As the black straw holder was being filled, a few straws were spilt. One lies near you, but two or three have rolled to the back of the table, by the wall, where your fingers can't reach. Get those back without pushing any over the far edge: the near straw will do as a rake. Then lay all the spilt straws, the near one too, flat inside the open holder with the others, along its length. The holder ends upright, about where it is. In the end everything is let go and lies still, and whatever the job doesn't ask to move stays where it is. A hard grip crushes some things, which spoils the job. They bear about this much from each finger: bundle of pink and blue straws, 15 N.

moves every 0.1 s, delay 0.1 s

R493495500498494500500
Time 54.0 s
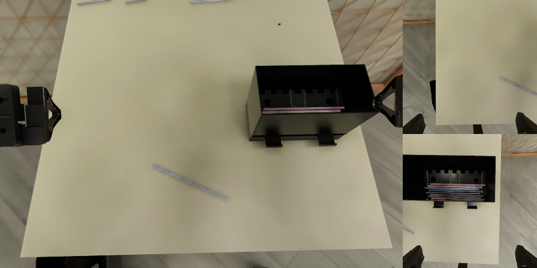C567 R577590297497589546600501506094 L442589290500589546600499502093

R485491501497489499500
R463502507494480499488
R442517510492472499488
R429533506490470498482
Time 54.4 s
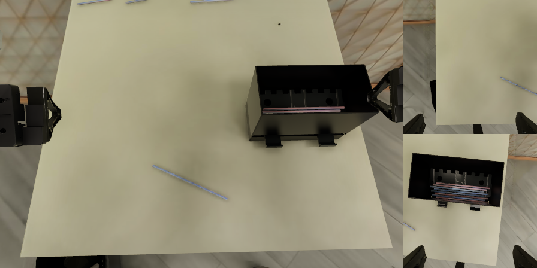C567 R574588299494589544599499514089 L442589290500589546600499502093

R429540504490471497488
R431542499492474496484
R433541497494475496489
R435542491496476496485
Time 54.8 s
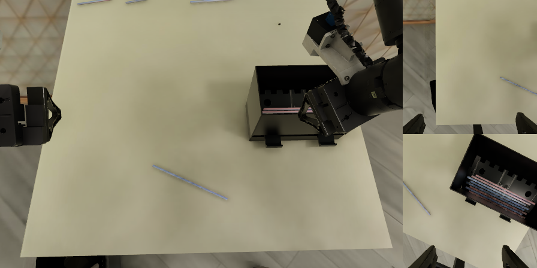C567 R546602299483595527587502550064 L442589290500589546600499502093

R437543487497477496490
R440546482497478495485
R442547479498478495490
R447552476498479495487
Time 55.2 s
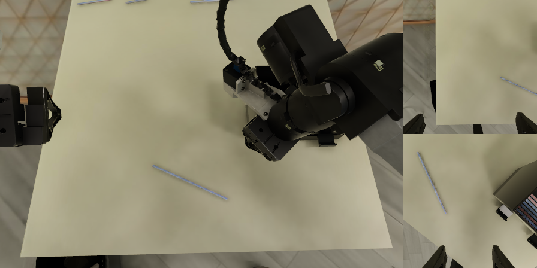C567 R525616292481597516569501572045 L442589290500589546600499502093

R452556474499480495492
R461563479500483496492
R468569484500484497500
R480565493501488498500
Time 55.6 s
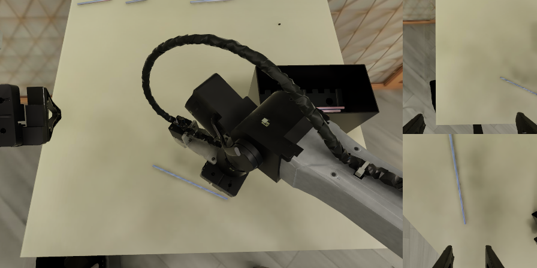C567 R511636282485599507551501586033 L442589290500589546600499502093

R487559500502491500500
R491542503503494501500
R492530503503495502500
R493516503503496502500
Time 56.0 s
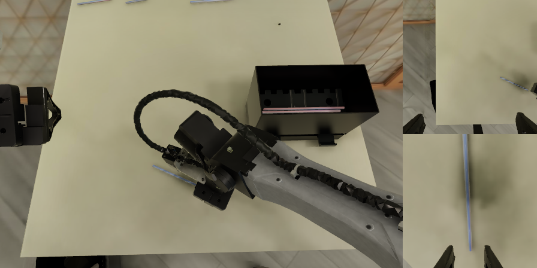C567 R508654280487599505544501590032 L442589290500589546600499502093

R495508501502497501500
R497505500
R499504498
R501505497
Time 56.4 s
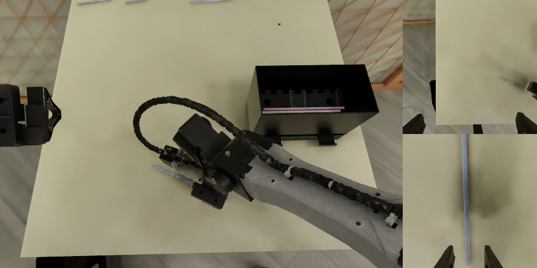C567 R506656281484598507542500591032 L442589290500589546600499502093

R502505496
R502505496
R502503497
R502502498
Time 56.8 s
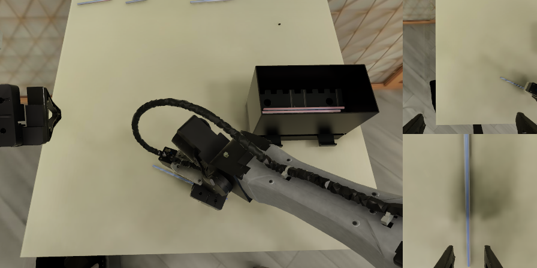C567 R506657280485599507541500591032 L442589290500589546600499502093

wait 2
R499502500500500500500
R496504501501500501500
R494505502502500502500
R492505503502501503500
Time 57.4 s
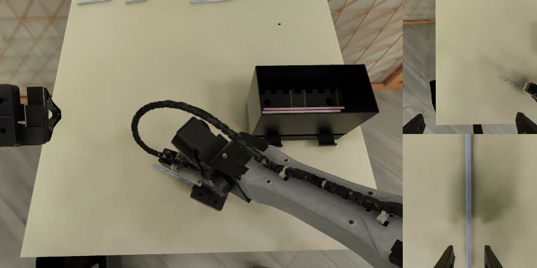C567 R506658280486599507540500591032 L442589290500589546600499502093

R490504505503501504500
R491503506503501504500
R492504505501501502500
R493505504
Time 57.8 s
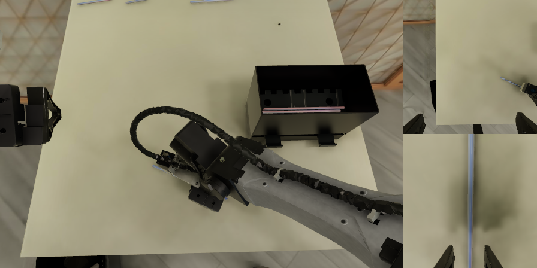C567 R505660280484598508540499592032 L442589290500589546600499502093

R493506504499501500500
R492504505
R492502506500502501500
R491501507501502501500
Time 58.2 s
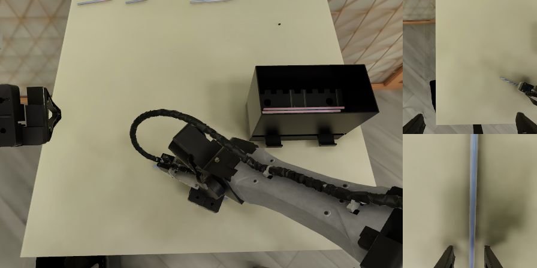C567 R505664280487599506539500592032 L442589290500589546600499502093

R490500507
R500500500500500500500
R500500500
hold
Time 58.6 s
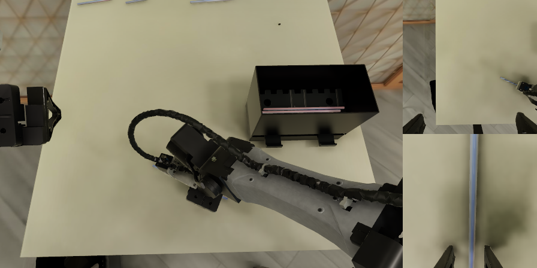C567 R505664280487599506539500592032 L442589290500589546600499502093

hold
R500500500500500500475
R500500500500500500475
R500500500500500500489
hold
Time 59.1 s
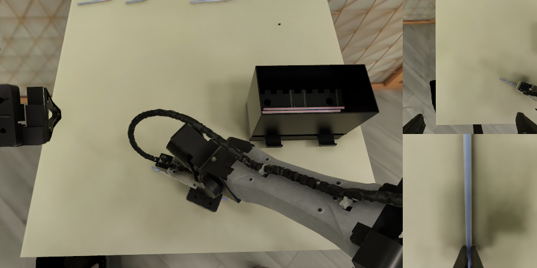C567 R505664280487599506539500592006 L442589290500589546600499502093

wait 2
R500496500501500501500
R500491500502500502500
R499478503502501505500
R498464505502502508500
R488450521503505518500 L505501514504500496495
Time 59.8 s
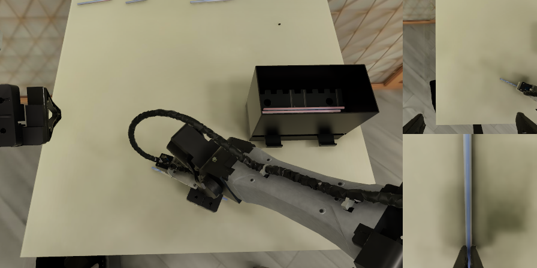C567 R505663280486599506539500592006 L442589290500589546600499502093

R478440536504508527500 L510502527508500493494
R470439553505509534500 L521504550514500485486
R465440560507507537500 L531504568520500479489
R466440564510504539500 L540500577523502474483
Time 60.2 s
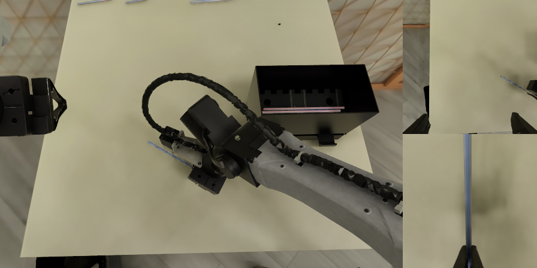C567 R503652288472595510546505589006 L444590294504587549600494502084

R468437566512503540500 L545494579526503471488
R475435568514500539500 L550487573526505469482
R480432569516499539500 L554483567526507468487
R486435561517497534500 L551481555523509470486
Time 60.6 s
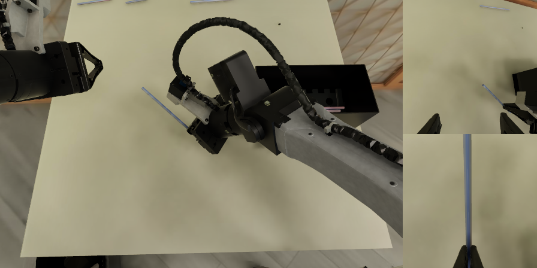C567 R497638310441578522550514585006 L458596317529572563594467495058

R491437552518496530500 L547479544520509473492
R492445537516495524500 L536479532516508478492
R494452528514495519500 L529479522514507483500
R494463518510496514500 L518482514510505489500
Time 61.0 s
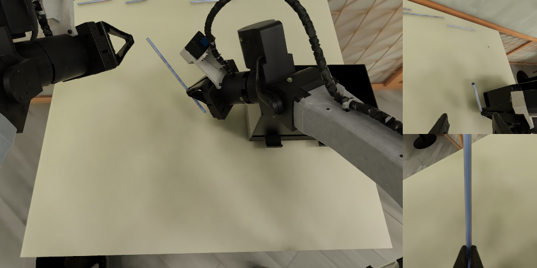C567 R497627323426560530547516587006 L470595327547555569584448485046

R494471513508496510500 L512486509508504493500
R494476509506497508500 L507489507506503495500
R496478509505498506500 L506493505504502497500
R497479509505499506500 L505495504503502498500
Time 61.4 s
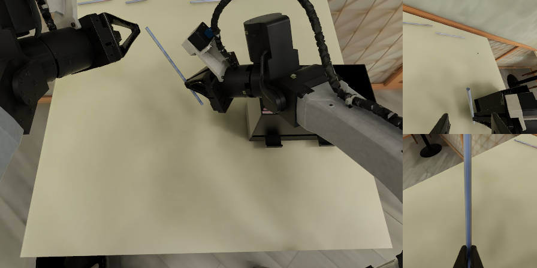C567 R496623326421553530544515589006 L473592330553546571579443478044

R497479509505499505500 L504496504502501498500
R498483507504499505500 L504497503
R499489504503500503500 L502498502
R500496502 L501499501
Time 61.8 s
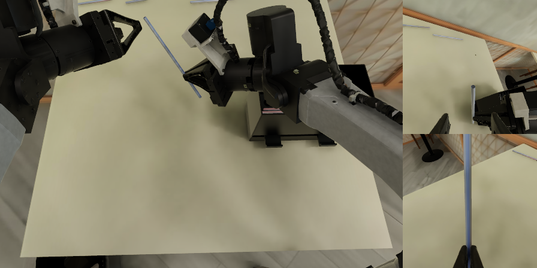C567 R495619328418549531542513590006 L474591331554544571578442477044

R500499500
hold
hold
hold
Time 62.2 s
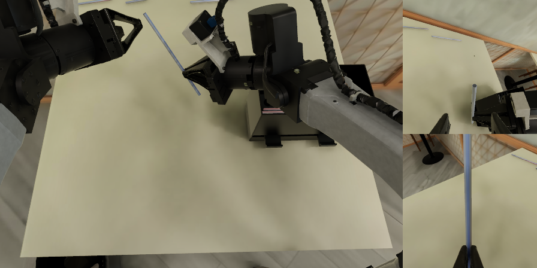C567 R495618328418547532542513590006 L474591331555543572578442476044

L507504505499502500500
L515507511498503501500
L519509517497504501500
L519506520498504501500
L513500519500503501500
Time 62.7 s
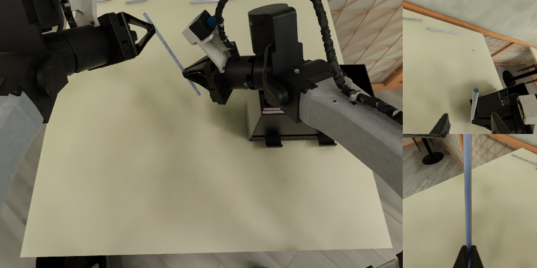C567 R495618328418547532542513590006 L480596334558547567576440475044

L510498516500502501500
L508496513
L506495510
L502493505501500501463
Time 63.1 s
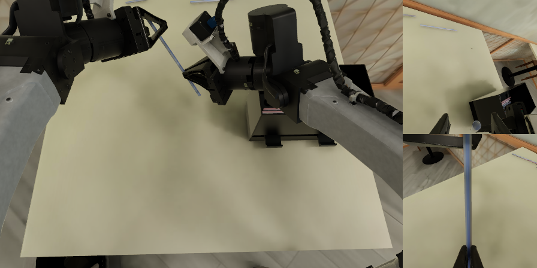C567 R495618328418548532542513590006 L484599339560548563575440474044

L497490503502499501463
L496489503503498501483
L496490502
L496490502
